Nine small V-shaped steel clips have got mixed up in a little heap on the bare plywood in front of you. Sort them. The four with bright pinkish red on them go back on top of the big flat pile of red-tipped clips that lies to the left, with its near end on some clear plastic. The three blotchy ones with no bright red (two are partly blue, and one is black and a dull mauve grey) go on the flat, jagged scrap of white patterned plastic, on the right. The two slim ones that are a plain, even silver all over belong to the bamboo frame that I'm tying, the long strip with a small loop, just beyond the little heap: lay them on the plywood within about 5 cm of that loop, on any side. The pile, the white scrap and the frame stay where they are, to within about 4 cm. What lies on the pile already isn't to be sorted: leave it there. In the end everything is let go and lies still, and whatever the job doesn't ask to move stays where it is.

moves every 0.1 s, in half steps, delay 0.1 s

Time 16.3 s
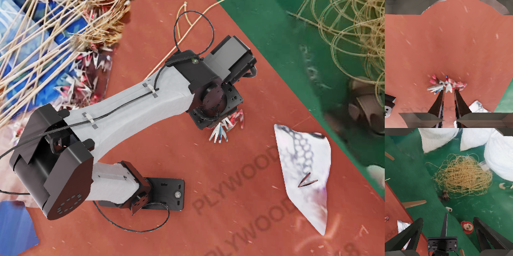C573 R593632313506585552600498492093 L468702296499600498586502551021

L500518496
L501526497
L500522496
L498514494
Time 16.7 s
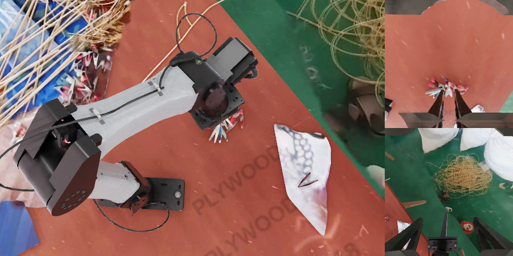C573 R593632313506585552600498492093 L468705296498600497586503551021

L501506497500502500495
L501504497500502500495
L501502497500502500492
L501500497500502500493
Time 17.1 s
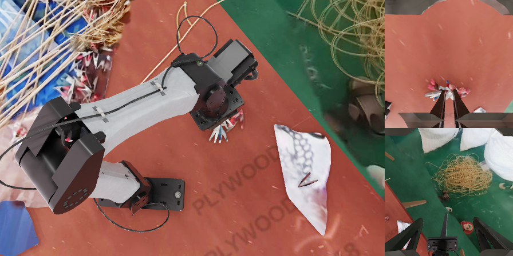C573 R593632313506585552600498492093 L468706296498600497586503551015

L501500497500502500494
L500500500500502500495
L500500500500502500495
L500500500500502500495
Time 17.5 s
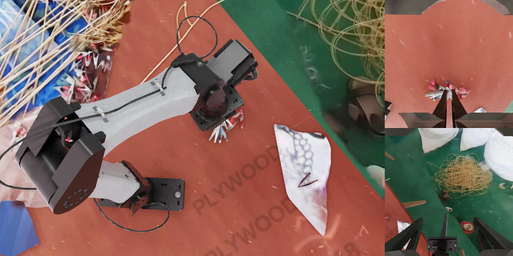C573 R593632313506585552600498492093 L468706296498600497586503551011

L510482508504500495506
L521466518508500490500
L520446516508500490500
L520424516508500490500
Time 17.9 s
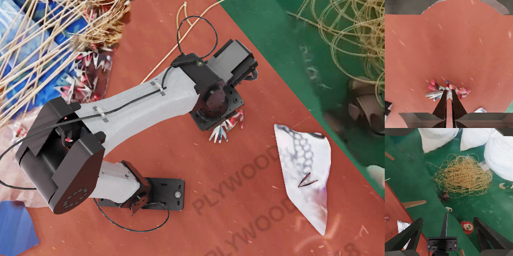C573 R593632313506585552600498492093 L468706296498600497586503551011

L511424510504500495500
L504436502502500499500
L504456502
L510468508504500495500
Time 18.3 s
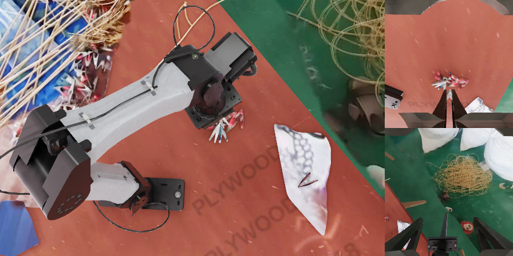C573 R593632313506585552600498492093 L467698295495600495586507550011

L515470512506500491500
L513472513506500491500
L512472511506500491500
L514472510507500493500
